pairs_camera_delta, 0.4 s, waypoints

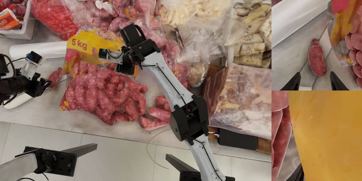R -76 -105 792, -53 13 84, 11 -97 22, 41. L -360 -44 729, 25 -21 94, 86 49 -12, 54. Camera 777, 1 -22 -98

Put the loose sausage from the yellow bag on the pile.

R: position x=-3 y=+0 z=+6 rotation rx=-0.1 ry=+0.0 rz=+0.2 grip=-9 | L: position x=-1 y=+1 z=+0 rotation rx=+0.1 ry=-0.2 rz=+0.1 grip=-1
